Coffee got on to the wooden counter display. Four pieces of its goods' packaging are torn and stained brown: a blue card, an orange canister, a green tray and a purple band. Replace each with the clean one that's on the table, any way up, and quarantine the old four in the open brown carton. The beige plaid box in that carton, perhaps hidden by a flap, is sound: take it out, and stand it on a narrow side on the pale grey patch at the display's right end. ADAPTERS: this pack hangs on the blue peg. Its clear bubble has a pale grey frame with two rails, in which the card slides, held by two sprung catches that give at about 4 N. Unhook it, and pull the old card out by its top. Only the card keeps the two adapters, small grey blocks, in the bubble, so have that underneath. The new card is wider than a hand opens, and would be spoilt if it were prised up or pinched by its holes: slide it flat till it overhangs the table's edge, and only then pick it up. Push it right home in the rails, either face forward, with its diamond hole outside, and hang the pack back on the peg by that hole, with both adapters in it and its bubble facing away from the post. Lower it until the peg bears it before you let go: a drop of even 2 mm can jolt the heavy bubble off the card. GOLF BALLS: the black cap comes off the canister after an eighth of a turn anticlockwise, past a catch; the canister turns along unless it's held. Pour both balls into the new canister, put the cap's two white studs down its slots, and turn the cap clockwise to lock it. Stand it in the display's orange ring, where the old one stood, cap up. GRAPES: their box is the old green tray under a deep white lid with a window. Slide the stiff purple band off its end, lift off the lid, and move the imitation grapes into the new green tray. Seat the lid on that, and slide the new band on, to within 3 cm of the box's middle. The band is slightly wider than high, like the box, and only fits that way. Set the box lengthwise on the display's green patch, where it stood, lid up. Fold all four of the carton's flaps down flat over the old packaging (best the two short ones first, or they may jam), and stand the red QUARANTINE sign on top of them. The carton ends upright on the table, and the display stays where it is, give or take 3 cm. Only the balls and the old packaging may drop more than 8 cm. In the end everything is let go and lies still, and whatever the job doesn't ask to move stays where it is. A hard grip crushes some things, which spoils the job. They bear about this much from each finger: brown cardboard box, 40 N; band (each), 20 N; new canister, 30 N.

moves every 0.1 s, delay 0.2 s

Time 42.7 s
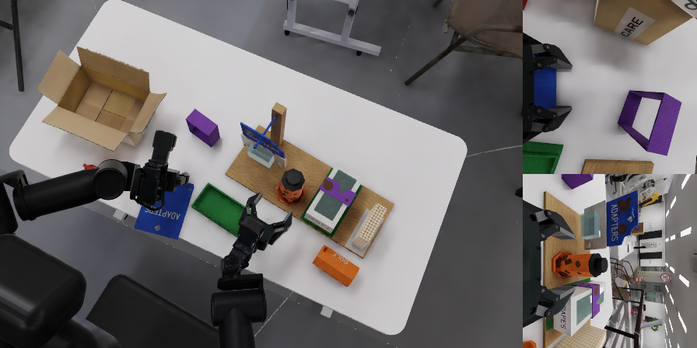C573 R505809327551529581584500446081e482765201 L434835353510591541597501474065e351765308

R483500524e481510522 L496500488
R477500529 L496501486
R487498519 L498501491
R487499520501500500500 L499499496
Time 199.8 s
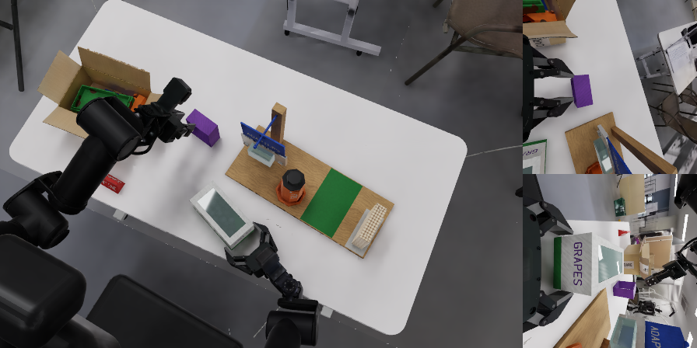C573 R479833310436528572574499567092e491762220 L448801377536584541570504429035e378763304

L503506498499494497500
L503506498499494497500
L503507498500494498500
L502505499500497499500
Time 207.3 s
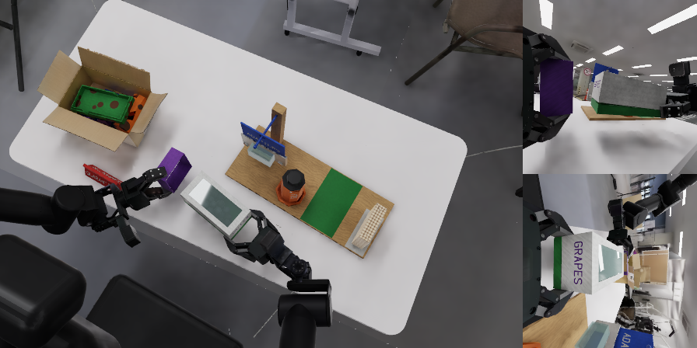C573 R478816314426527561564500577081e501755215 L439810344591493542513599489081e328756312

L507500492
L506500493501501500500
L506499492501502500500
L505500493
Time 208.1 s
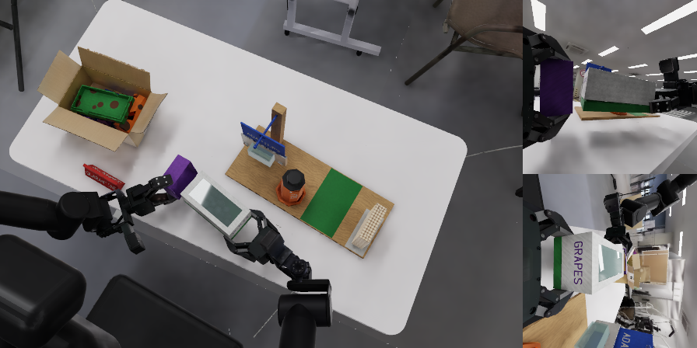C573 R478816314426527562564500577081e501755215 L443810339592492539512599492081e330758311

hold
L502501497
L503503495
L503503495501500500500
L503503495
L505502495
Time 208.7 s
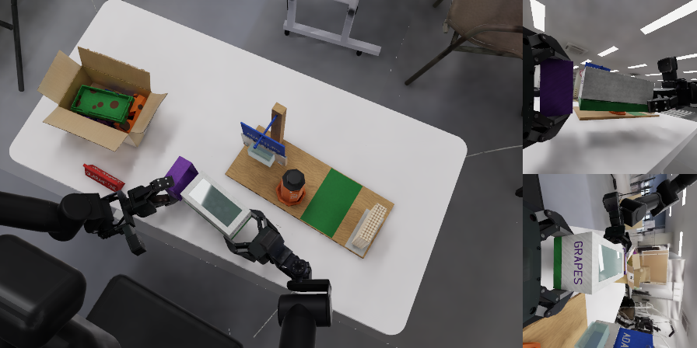C573 R478816314426527562564500577081e501755215 L444810338592492539512599493081e331758311

L504501495
L504500495
L505500495
L505497497
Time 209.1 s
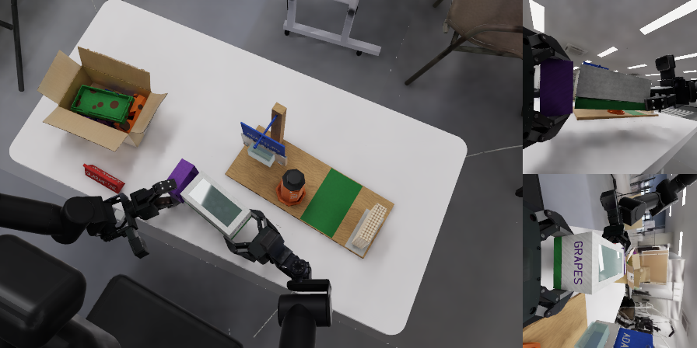C573 R478816314426527562564500577081e501755215 L446811336592491539512599494081e332759310

L504495500
L503494501501502502500
L503495502502504503500
L504496501504507505500
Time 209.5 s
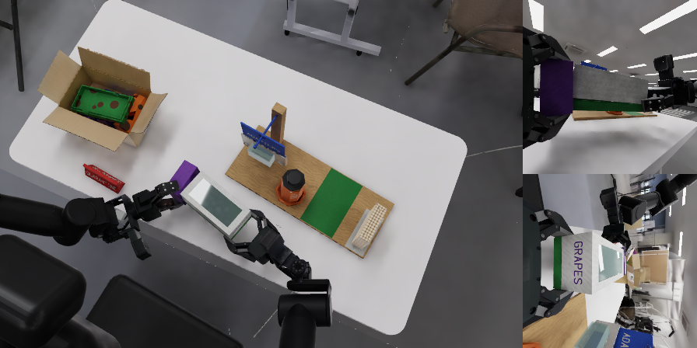C573 R478816314426527562564500577081e501755215 L448810335592493538510599494081e332759311

L505497499506508507500
L505497498505507505500
L506497496503506504500
L506499496502503502500
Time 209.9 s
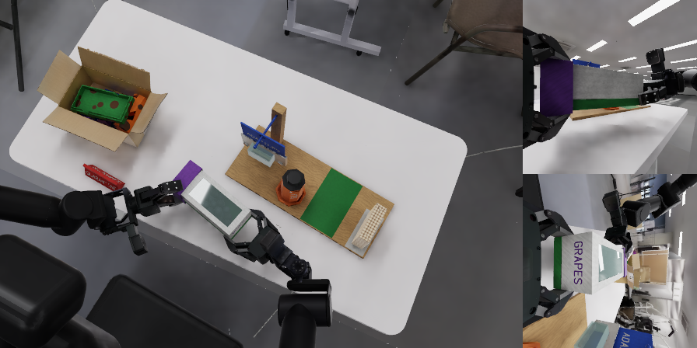C573 R478816314426527562564500577081e501755216 L449809335596498529502600499081e332756314

L505499496
L504500495
L505500495
L506500494
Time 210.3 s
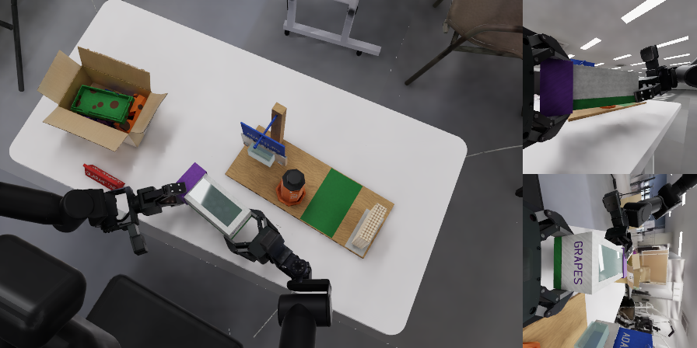C573 R478816314426527562564500577081e501755216 L451809334597500526500600501081e332755316

L505500494
L505500495
L506500494
L505499495
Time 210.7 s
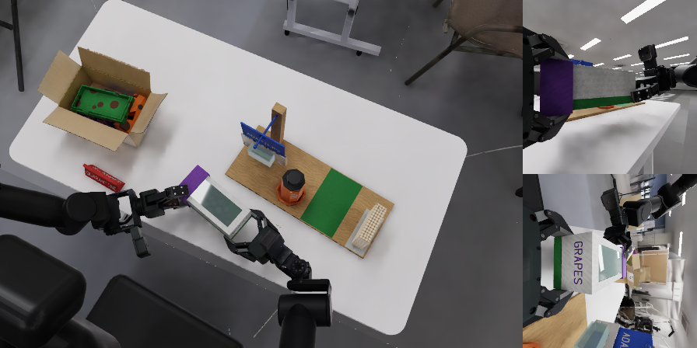C573 R478816314426527562564500577081e501755216 L453809332597500526500600501081e334756315

L505500495
L505500494
L505499494
L505499495
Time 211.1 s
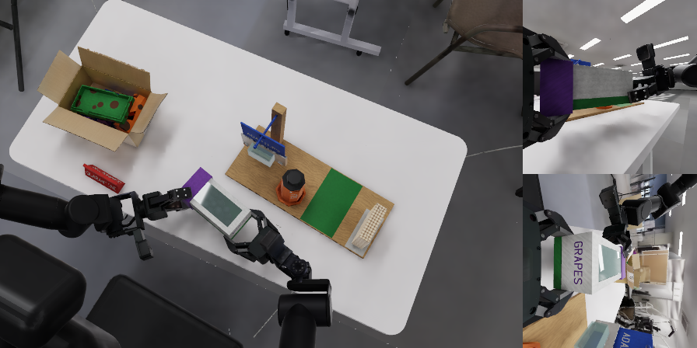C573 R478816314426527562564500577081e501755216 L455809330597500526500600501081e335757315

L506499494
L506500494
L506500494
L506500494
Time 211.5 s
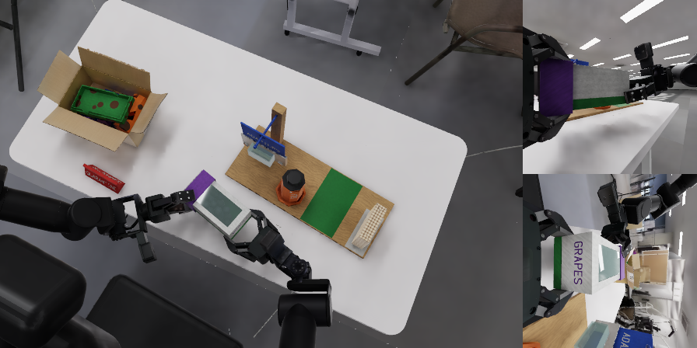C573 R478816314426527562564500577081e501755216 L457809328597500526500600501081e336758314

L505500495
L505500495
L505500495
L505500495
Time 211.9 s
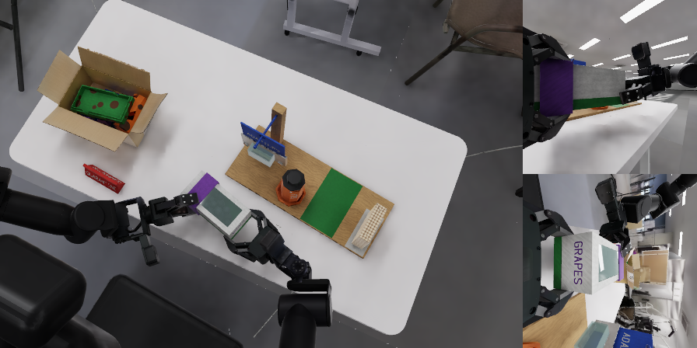C573 R478816314426527562564500577081e501755216 L459809327597500526500600501081e338759313

L505500495
L505500494
L505500494
L505500495
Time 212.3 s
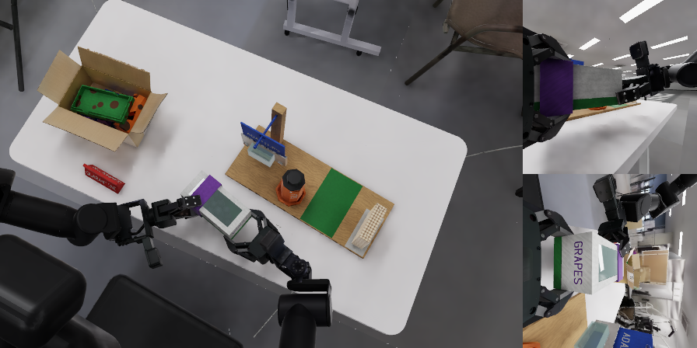C573 R478816314426527562564500577081e501755216 L461809325597500526500600501081e339760313

L505500495
L505500495
L505500494
L505500494
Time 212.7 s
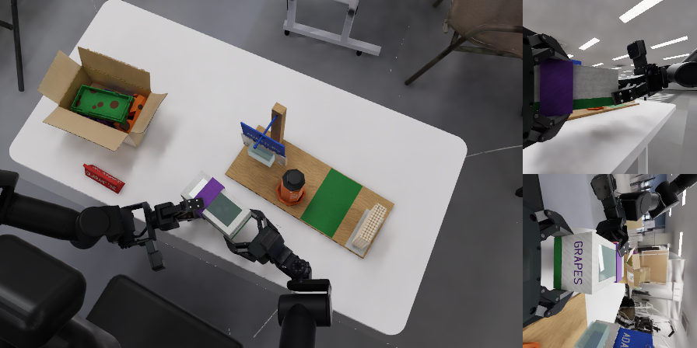C573 R478816314426527562564500577081e501755216 L463809323597500526500600501081e340761312

L505500495
L505500494
L506500494e502504494
L505500495
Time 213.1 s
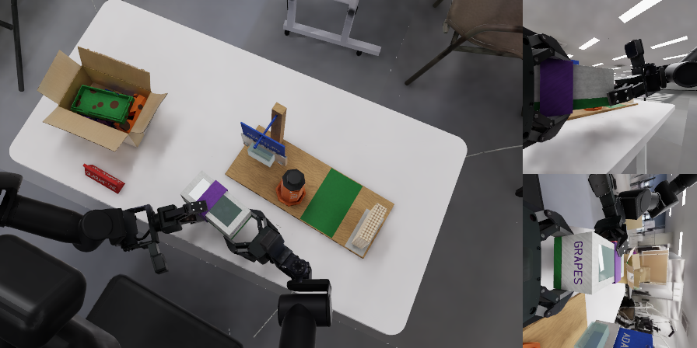C573 R478816314426527561564500577081e501755216 L464809322597500526500600501081e342761311

L505500495
L505500495
L505500495
L502500497
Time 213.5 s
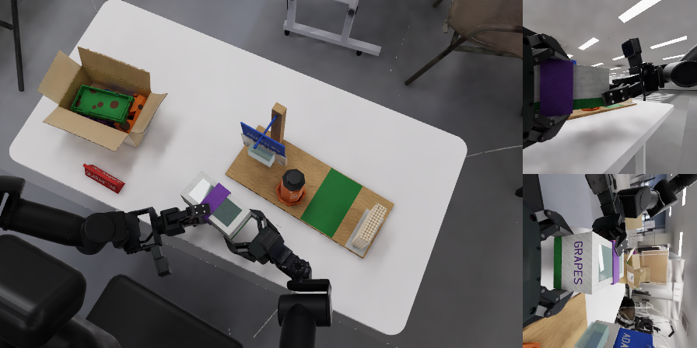C573 R478816314426527561564500577081e501755216 L466809320597500526500600501081e343763310

L501500498
hold
hold
L500500499500501500516
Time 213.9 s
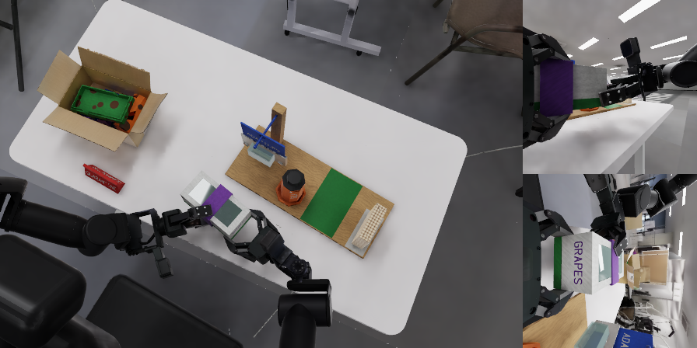C573 R478816314426527561564500577081e501755216 L467809319597500526500600501081e344763309

L500500499500501500516
L499500500500500500512
hold
L485500496
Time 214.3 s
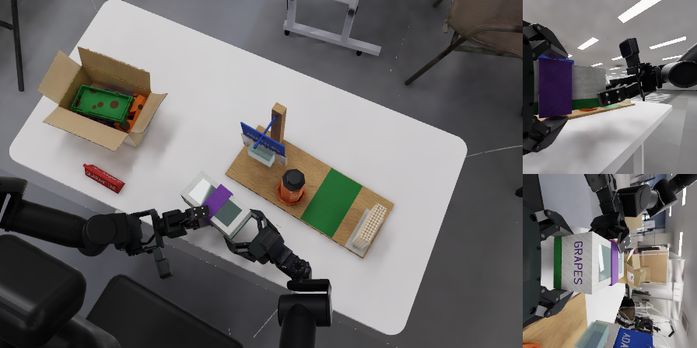C573 R478816314426527561564500577081e501755216 L467809319597500525500600501095e343763309

L471500492
L474503493
L473501495498499500500
L468498496497497499500
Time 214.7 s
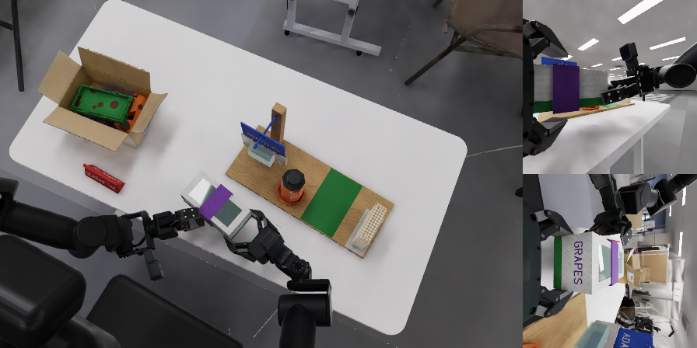C573 R478816314426527561564500577081e501755216 L461809317597500525500600502096e338762309

L471500498497497500500
R506497487500503500490 L483498505495495499500
R513494473500506500490 L491495514493492497500
R516495464500506500490 L493495516492491496500
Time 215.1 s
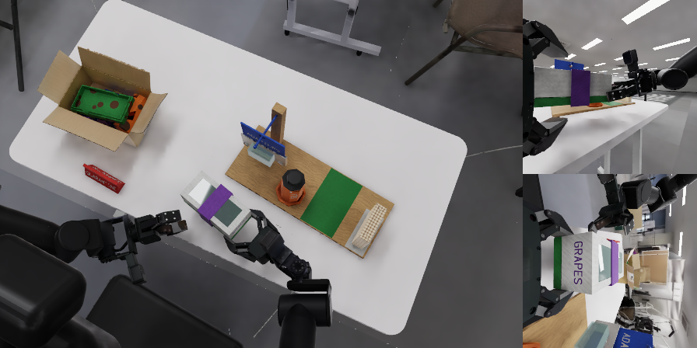C573 R478816313427527562565500576081e502754214 L450809316596500529501600498096e330760308

R508498478500503500490 L495497510496494498500
R508498479499504500490 L496497510496494498500
R513493474500506500490 L496496514493492497500
R517495465500507500490 L496494517492491496500
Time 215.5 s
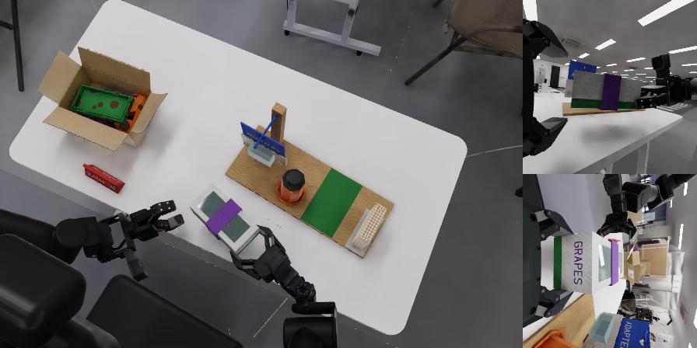C573 R483814303431527568570500571081e505750203 L447808322592499539505599490096e328760306

R519496469500510500490 L496493518491490496500
R523498471499513500490 L495493520491489496500
R519498478499510500490 L497494516493491496500
R519501484499512501490 L496494518492490496500e499505489
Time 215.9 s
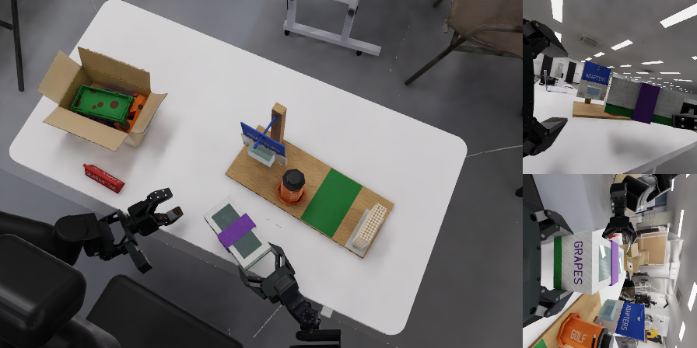C573 R491812292442526577580499561081e507744193 L445806329586500551512597479096e327761304

R525500489500516501490 L495493522489487495500
R526502490500517500490 L493493525488486494500
R525502494500518500490e495497486 L494492525488486494500
R524503497500518500490e493500488 L493491526489486495500
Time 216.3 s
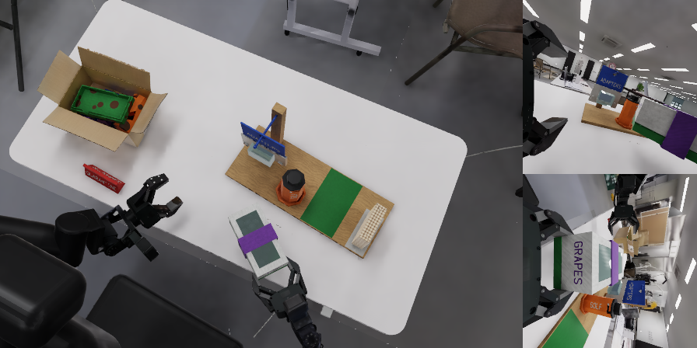C573 R501812287459527587591500542081e508740186 L443804338576503564522592469096e327763300

R525504499500518501490 L494490525489486494500
R523504501500517501490 L494491525488486494500
R523503503500517501490 L494491525488486494500
R523503504500518501490 L494491525489486494500
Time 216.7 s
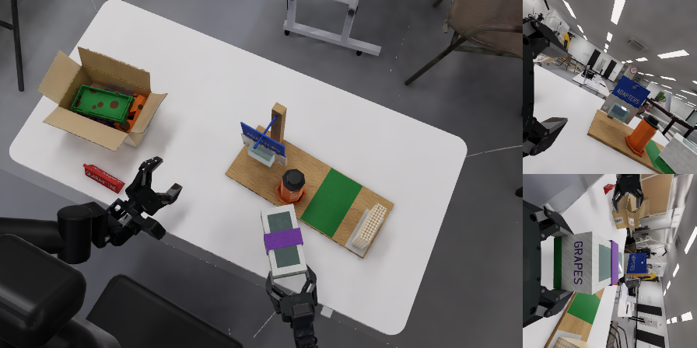C573 R513814286485527595599500516081e506739183 L440801348562511578536584459096e329765297

R523504505500518500490 L494491525489486495500
R522505509501517500490 L494491525489486494500
R522504513501518501490 L494490526488486494500
R523506521501518500490 L493492526488485494500
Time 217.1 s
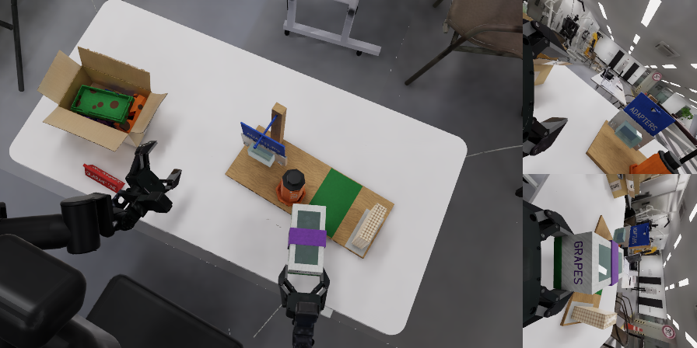C573 R523816287511528596599500489081e503742182 L438798359547521586550574455096e334768294

R521505528501517500490 L494490526489486494500
R516505533501514500490 L495491524490487494500
R511504536502511500490 L495490523491488495500e527505496
R507503531502508500490e486521521 L496493517493491496500
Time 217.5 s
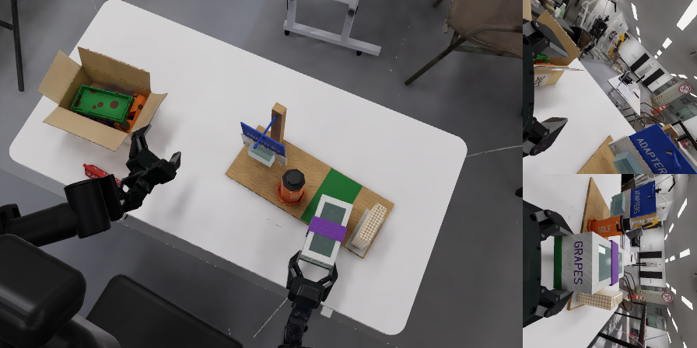C573 R532820295535529589593500464081e499749187 L435796368531534589565562455096e343771291

R505503532501506500490 L497494517493491496500
R506504531501506499490 L496496517492490496500
R505502531501505499490 L497493517493490496500
R502501518 L498495510496495497500e509497509
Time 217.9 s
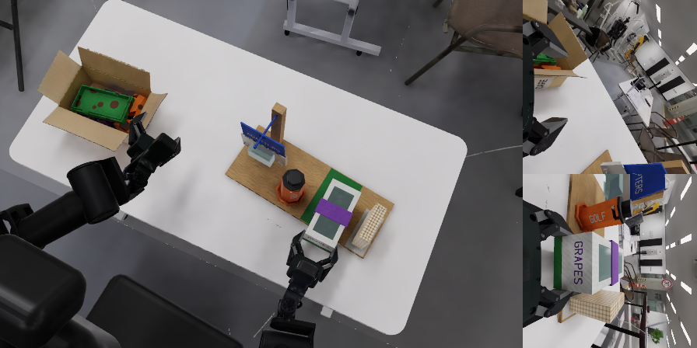C573 R535823307545528585588500453081e494757196 L433794376520543588574553458096e352772290

R502501514501502500490 L498495510496495497500e506496512
R502505514501503500490 L495496513496494498500
R501504516 L498494513496494498500
R501502514501502499490 L498497510496495498500
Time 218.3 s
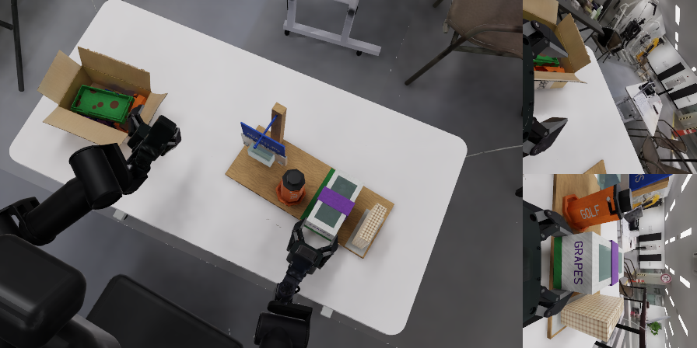C573 R536826315550528582585501448081e491761204 L432792381512549586580546462096e359771293

R502501511 L499497508497496498500
R500500508 L499498505498497499500e501496511
R501502504 L500498502e496496512
R500504503 L498497504
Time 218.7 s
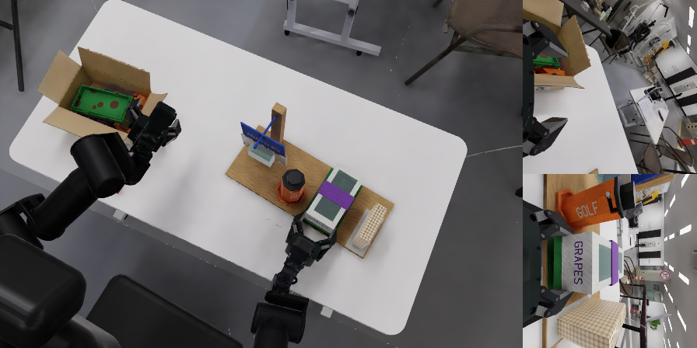C573 R536827319552527581584500446081e489763209 L431792383509553584583543464096e363771294

R500506502
R500505502
R500502502 Le495498507
Le495498507
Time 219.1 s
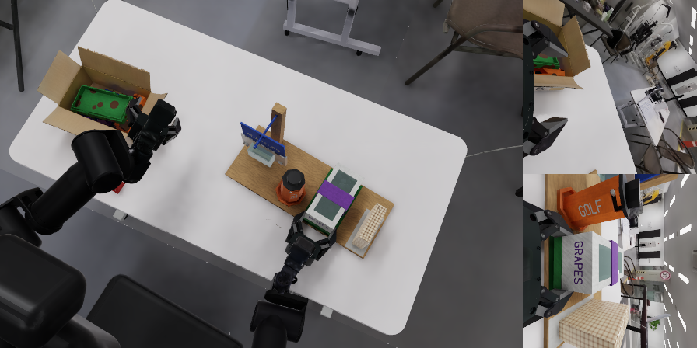C573 R536829319552527581584500446081e488764211 L431791384508553584583543465096e362770297

L499499502
hold
hold
hold
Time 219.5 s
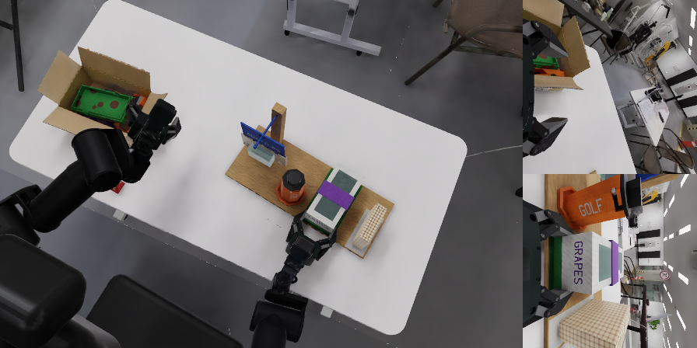C573 R536829319552527581584500446081e487764212 L431791384508553585583543465096e361769298

hold
hold
hold
hold
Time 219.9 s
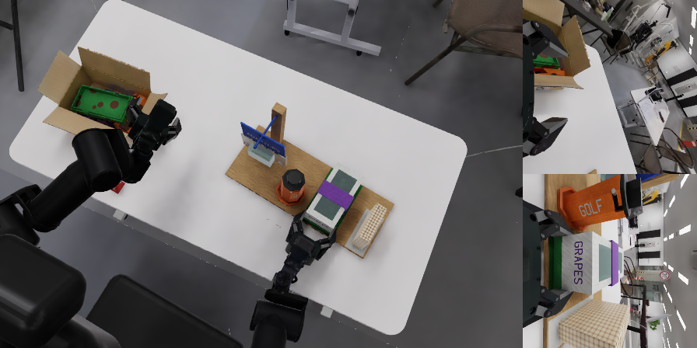C573 R536829320552527581584500446081e487764212 L431791384508553584583543465096e361769298

R500500500500500500514 L499502504499500498492
R500500500500500500513 L499503508498500497492
R500500500500501500511 L497503510499499497484
L497503511499499497484
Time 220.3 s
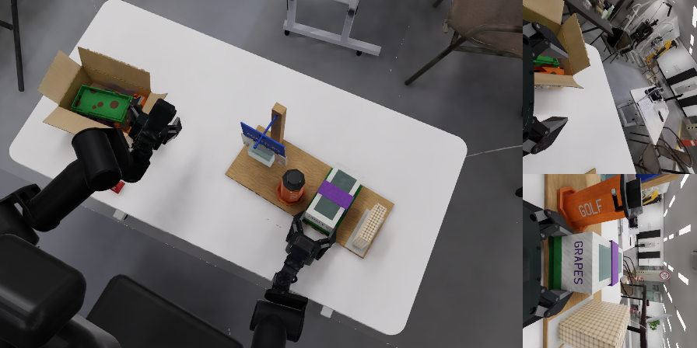C573 R536829320551527582585500447086e487764212 L431792385509554584584541464092e360769299

R495497492 L494511510498500497484e486496510
R491495484 L492517509499500498484e482496510
R488496477 L489521508500500501484
R487497478 L493521503500500500484
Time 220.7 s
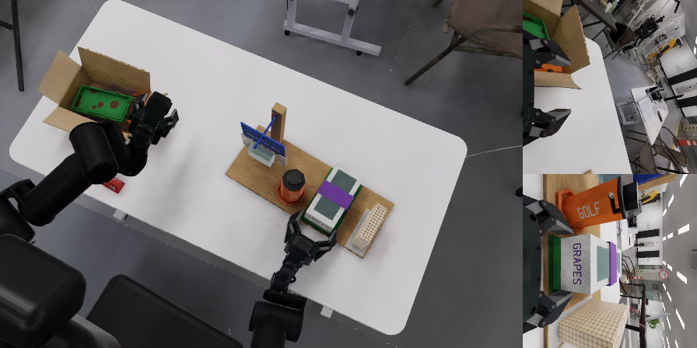C573 R535828318552526581584501446093e488764209 L429796390511555583586536464069e357768301

R489497482 L493518501500500500484
R493499489 L495512499499500501484
R495499491 L498504500500500501484
R495498490 L500501500500500500488e496497505
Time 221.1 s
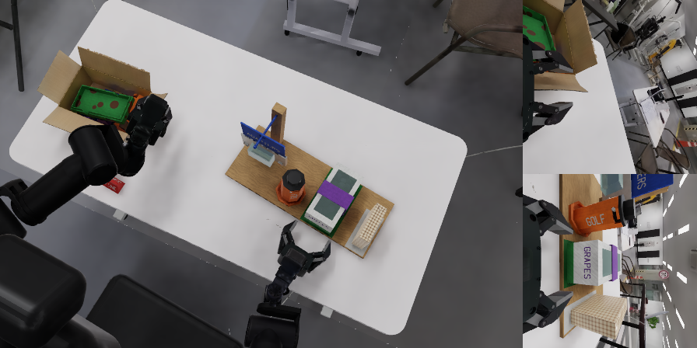C573 R531826312552526581584500446093e489762202 L427802391512555583586536464050e353768302

R495499490 L500500500500500500493e495497506
R496499491
R496499492
R496499492
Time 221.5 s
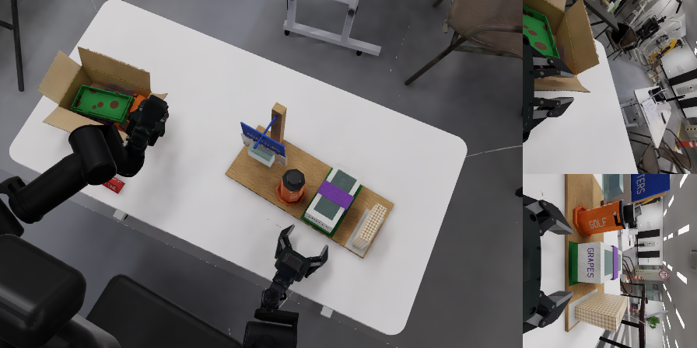C573 R529825309552526581584500446093e489761199 L427802391511555583586536464035e352767303

R496499492
R497499494
R499500496
R500500498
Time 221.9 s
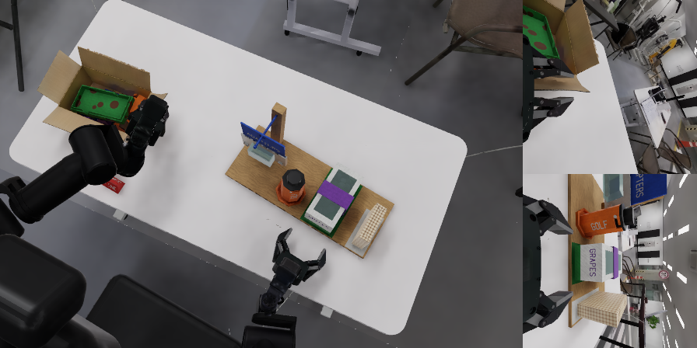C573 R528825306552526581584500446093e490760196 L427802391511555583586536464035e352767303

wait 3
L498498500500500501492
L497495500501500501492
L496493501499500495484
L494494502495500489484
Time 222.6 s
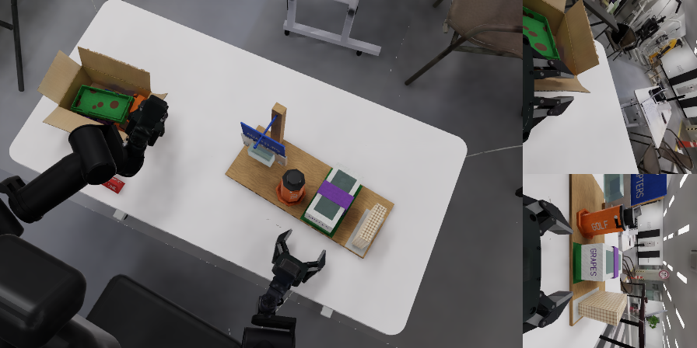C573 R527825306552526581584500446093e490760196 L426801391511555583586537464029e351767303

L491495503494499486485
L490494504494499484491
L489496504493500483500
L488496504493499483500
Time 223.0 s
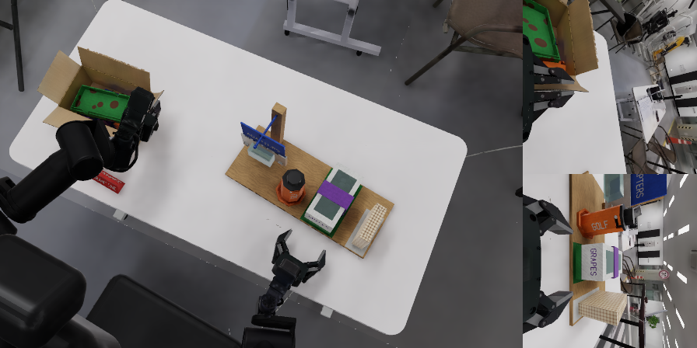C573 R527825306552526581584500446093e490760196 L425799391521558579590520462011e347768302

L488498504492499483500
L488499503492499483500
L487500504493499484500
L487500504493499484500
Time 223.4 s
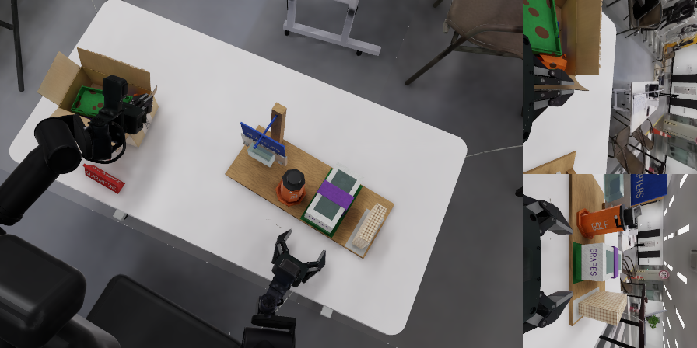C573 R527825306552526581584500446093e490760196 L422797393537559572592491461008e342768298

L487501504493499483500
L487502504493499483500
L487503504492499483500
L488504504492500483500
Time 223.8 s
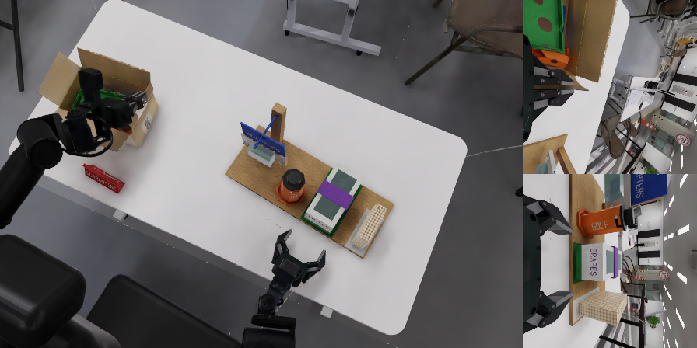C573 R527825306552526581584500446093e490760196 L419796394551554566586464463008e338769295

L488504504492499484500
L488505504492499484500
L486502505493499484500
L483499506494499485500
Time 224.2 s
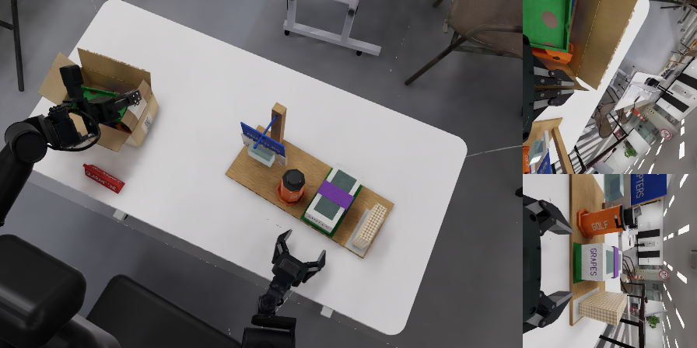C573 R527825306552526581584500446093e490760196 L414796396566546560571437469007e335769293

L488500504496499492500
L485493506
L481483508
L484485508
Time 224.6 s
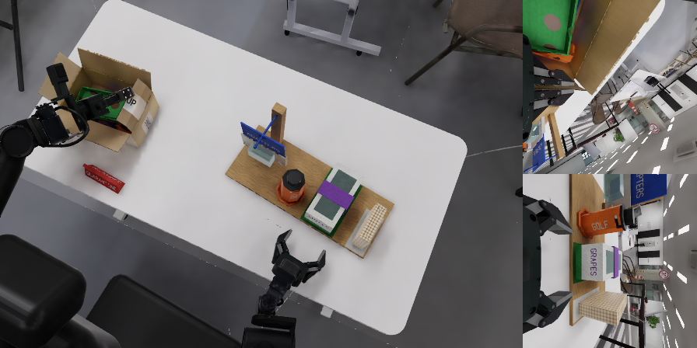C573 R527825306552526581584500446093e490760196 L410795397571540557562426474007e334768292

L494495503
hold
hold
L512499494
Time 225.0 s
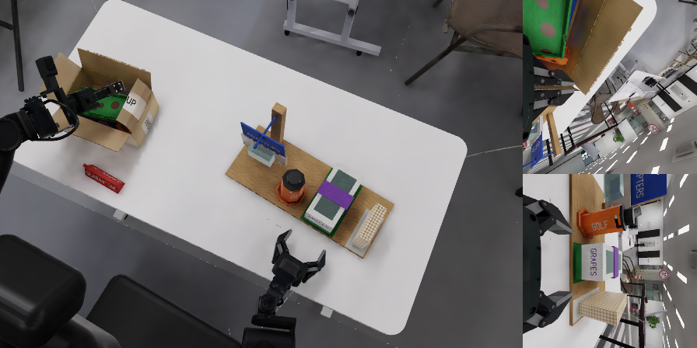C573 R527825306552526581584500446093e490760196 L406791399571540558563426474007e333768293

L524498489
L531498487
L531499488500499500500
L518507493
L506515497500501500500
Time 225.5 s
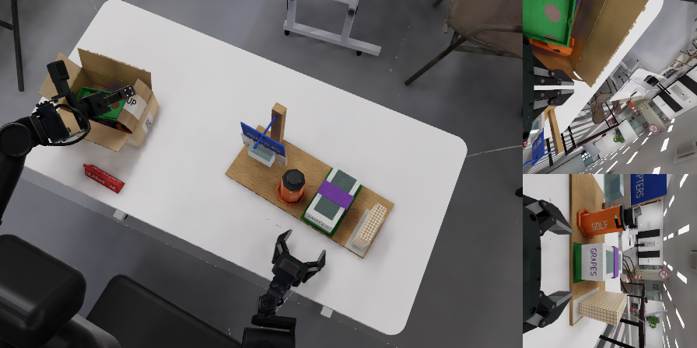C573 R527825306552526581584500446093e490760196 L414791395570541558563427475007e336769292

L486513505499502504500e486494509
L475506509499503507500e479489515
L481500509500501505500
L490509505499502505500
